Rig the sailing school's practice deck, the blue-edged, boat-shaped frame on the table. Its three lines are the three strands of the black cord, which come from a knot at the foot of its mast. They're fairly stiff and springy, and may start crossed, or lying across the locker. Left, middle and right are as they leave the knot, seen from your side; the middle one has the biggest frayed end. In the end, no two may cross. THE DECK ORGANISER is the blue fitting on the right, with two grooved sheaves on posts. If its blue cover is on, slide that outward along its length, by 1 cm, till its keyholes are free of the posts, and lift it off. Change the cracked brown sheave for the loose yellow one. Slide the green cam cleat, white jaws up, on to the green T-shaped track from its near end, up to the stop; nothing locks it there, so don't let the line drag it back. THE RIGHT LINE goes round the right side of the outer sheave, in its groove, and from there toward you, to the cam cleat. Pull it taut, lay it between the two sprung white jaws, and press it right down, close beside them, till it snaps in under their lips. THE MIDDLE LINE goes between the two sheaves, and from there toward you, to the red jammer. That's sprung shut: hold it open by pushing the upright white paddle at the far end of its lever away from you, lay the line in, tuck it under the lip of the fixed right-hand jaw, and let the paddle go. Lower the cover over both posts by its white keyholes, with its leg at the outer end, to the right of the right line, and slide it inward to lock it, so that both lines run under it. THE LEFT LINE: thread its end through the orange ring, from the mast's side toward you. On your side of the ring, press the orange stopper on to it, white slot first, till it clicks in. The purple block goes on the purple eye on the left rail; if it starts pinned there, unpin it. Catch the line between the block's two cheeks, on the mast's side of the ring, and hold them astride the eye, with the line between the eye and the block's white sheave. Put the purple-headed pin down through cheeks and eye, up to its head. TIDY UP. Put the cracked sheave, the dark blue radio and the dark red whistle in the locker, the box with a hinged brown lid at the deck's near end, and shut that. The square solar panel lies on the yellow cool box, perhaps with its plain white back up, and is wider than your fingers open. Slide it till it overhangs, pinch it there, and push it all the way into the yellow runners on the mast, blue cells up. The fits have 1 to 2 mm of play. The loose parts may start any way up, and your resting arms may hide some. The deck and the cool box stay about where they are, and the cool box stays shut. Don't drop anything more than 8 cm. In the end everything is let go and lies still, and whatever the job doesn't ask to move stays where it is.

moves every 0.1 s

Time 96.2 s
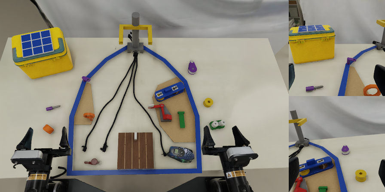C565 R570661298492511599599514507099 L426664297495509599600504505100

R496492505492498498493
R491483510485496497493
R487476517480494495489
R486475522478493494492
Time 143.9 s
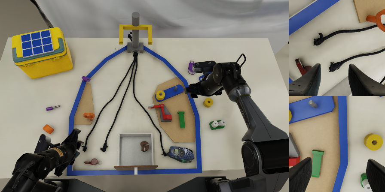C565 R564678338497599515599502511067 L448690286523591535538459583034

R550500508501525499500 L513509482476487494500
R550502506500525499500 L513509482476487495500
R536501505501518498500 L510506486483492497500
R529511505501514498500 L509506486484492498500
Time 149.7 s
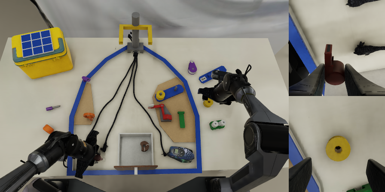C565 R583698340503599515597500477067 L463699279525597493529499596024

L529475511500524502490
L531482509500525502490
L532485508500525502490
L534488506500525502490
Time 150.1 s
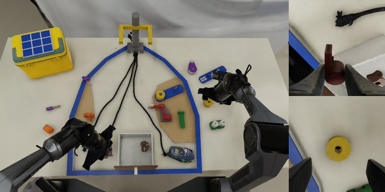C565 R583698340503599515597500477067 L473694282523597488550499587024

L535490504500525502490
L536492502500525501490
L537494500500525501490
L538496498500526501490
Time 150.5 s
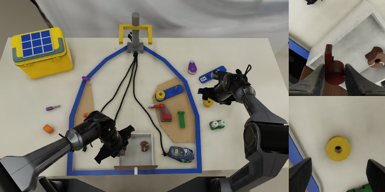C565 R583698340503599515597500477067 L487691282518597482574499568024

L538497496500526501490
L538499493501526501490
L538500491501525501490
L537505488500525502490
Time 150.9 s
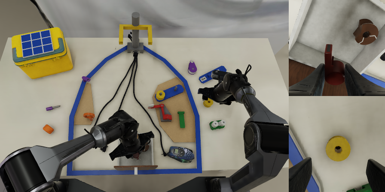C565 R583698340503599515597500477067 L501692280513597478589498545024

L535508487499524503490
L522506491499517503490
L509503496499509502490
L501511500500504502490
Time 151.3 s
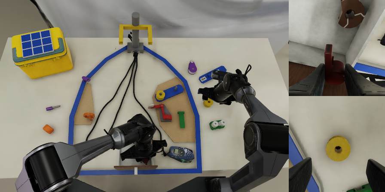C565 R583698340503599515597500477067 L508695276507596475596500529024

L500520503
L500520503
L500520504
L501518503
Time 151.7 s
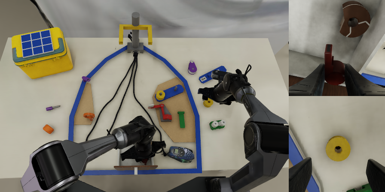C565 R583698340503599515597500477067 L507701276506597475596502528024

L501517502
L501515502
L501511501
L502509501
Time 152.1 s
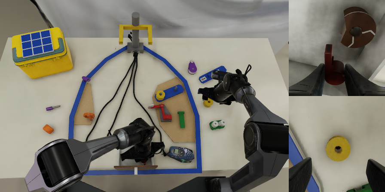C565 R583698340503599515597500477067 L507706277505597476596502528024

L502509501
L502509501
L502510500
L502508500
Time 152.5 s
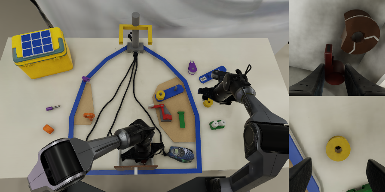C565 R583698340503599515597500477067 L507709277505597476596502528024

L502505500
L501502500
L501500500500500499514
L501500500500500499507
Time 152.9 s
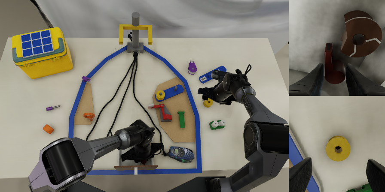C565 R583698340503599515597500477067 L507710277505597476596502528030

hold
hold
hold
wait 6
R500508501 L498485505
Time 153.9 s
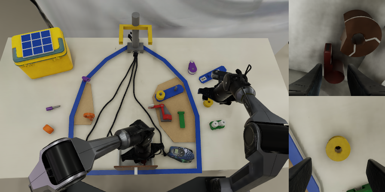C565 R583698340503599515597500477067 L507710277506597475596501528030

R500516503 L496472510501500499500
R500522504 L494460514502500498500
R500524504 L487463524504501497500
R500525503 L480471532506501497500
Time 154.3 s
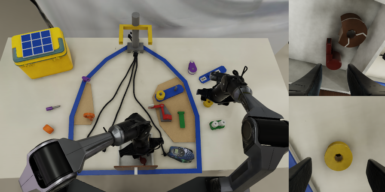C565 R583704342503599515597500477067 L506700281510597477596497529030

R499524502 L475479537507501497500
R499519501 L479485529506501498500
R499513500 L475488527506501499500
R499509499 L472488527506501499500
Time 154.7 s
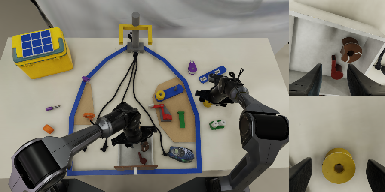C565 R584709343503599515597500476067 L500696290513598483595492529030

R498507498 L468487532508501498500
R498506498 L474489526507501499500
R498505497 L472490525507501499500
R498504497 L469490526508501499500
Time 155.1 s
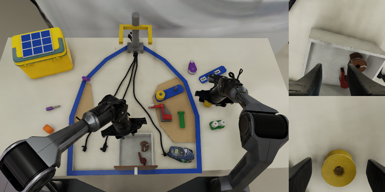C565 R584710344503599515597500476067 L491692299515598489595488528030

R498503497 L464489529509501499500
R498503497 L471491524508501499500
R498503497499499500492 L470491523508501500500
R498503498499500500492 L467491523509501500500
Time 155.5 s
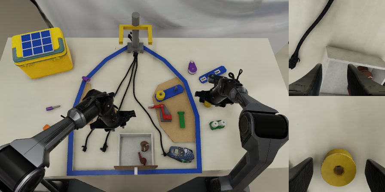C565 R584710343503599515597500476064 L482690305517598495595485527030

R498502499499500500485 L461490525510501501500
R499501499500500500485 L468492520509501501500
R499500499500500500485 L467492518508501502500
R500500500500500500485 L464492518509501502500
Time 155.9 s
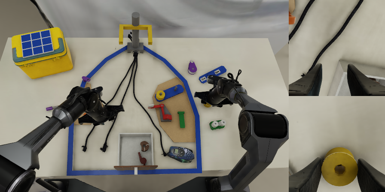C565 R583711343503599514597500476043 L472688311517599503595483526030

R500499501500500500485 L458491519510500502500
R500499501500500500485 L466492516509501502500
R500499501500500500492 L464492513508501503500
R500499501500500500492 L461492512509501504500
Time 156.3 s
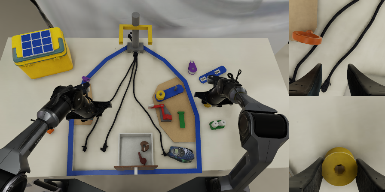C565 R583711343503599514597500476038 L459686316516598511595482525030

R500499501500500500492 L455492512510500505500
L464493510508501504500
L463493508508501505500
L460493506508501506500
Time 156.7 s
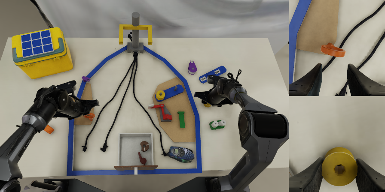C565 R583711343503599515597500476038 L447684318512597519596484524030

L454492505509500507500
L463493504508501506500
L462493501507501506500
L459493499507501507500
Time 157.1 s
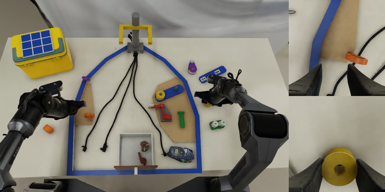C565 R583711343503599515597500476038 L435683318507596525597487523030

L455493498508500508500
L463493498507500508500
L468494497506501507500
L472494496504501507500
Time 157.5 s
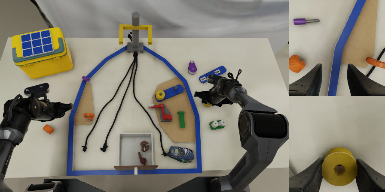C565 R583711343503599515597500476038 L425682316501595531597491522030

L474495495504500507500
L477495496504500506500
L480496497503500505500
L484496498503500505500
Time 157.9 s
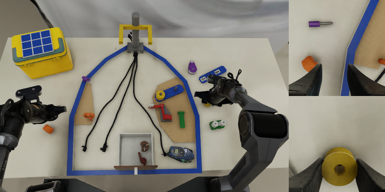C565 R583711343503599515597500476038 L418681314497594533597496522030

L486496498503500504500
L487496498502500504500
L487496499502500504500
L487496498502500504500
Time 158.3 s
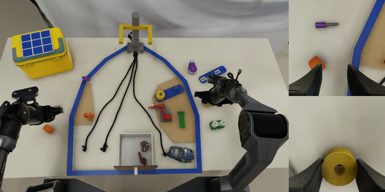C565 R583711343503599515597500476038 L415681314495594534597497523030

L489496499502501504500
L492497500502501503500
L494497501
L495497501
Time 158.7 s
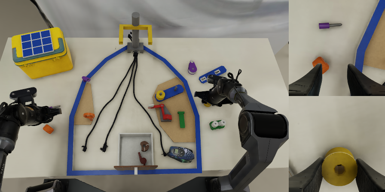C565 R583711343503599515597500476038 L414681313493594535598499522030

L496497501
L496497501
L497497500
L498498500
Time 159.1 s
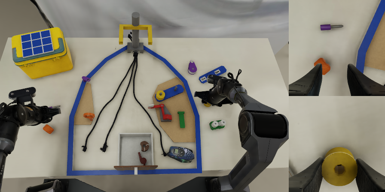C565 R583711343503599515597500476038 L413680313493593536598500522030

hold
hold
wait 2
R489483505500496500490
R479465511500492500490
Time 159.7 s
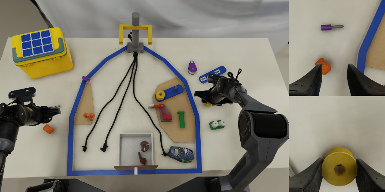C565 R582709344503599514597500478038 L413680313492593536598500522030

R468463514500489500490
R462468515501487500490
R460477513501486500490
R471485509501490501490
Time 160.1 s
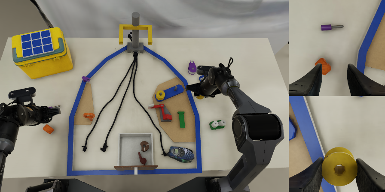C565 R570700349502599515600499492038 L413680313492593536598500522030

R470486507500490501490
R466487506500489501490
R462487506500488501490
R467491505500490501490
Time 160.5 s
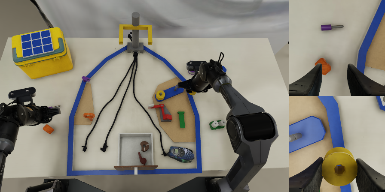C565 R562696351501599516600499502038 L413680313492593536598500522030

R472495503499492501490
R477497501499493501490
R479498500499494501490
R481498500499494502490
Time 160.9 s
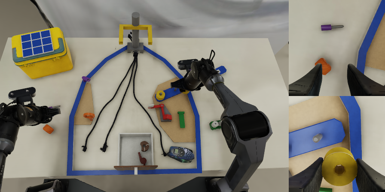C565 R553695352500599516599498512038 L413680313492593536598500522030

R484498500499496502490
R486498500500496502490
R487498500500497501490
R488498500500497501490
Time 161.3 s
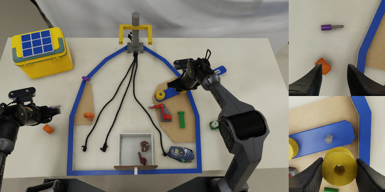C565 R549694352499599515599499515038 L413680313492593536598500522030

R488498500500497501490
R490499500500497501490
R493499500
R496500500
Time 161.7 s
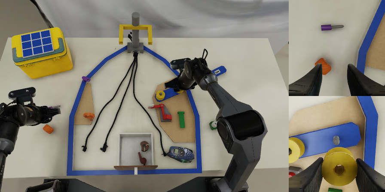C565 R547694352498599516598499518038 L413680313492593536598500522030

R497500499
R498499499
R498499499
R498500499
R498500499
hold
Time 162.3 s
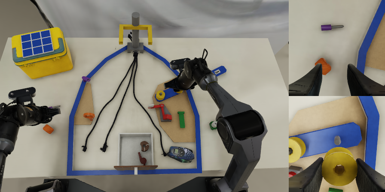C565 R546694352498599515598499519038 L413680313492593536598500522030

hold
hold
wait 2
R498502511
R496504519
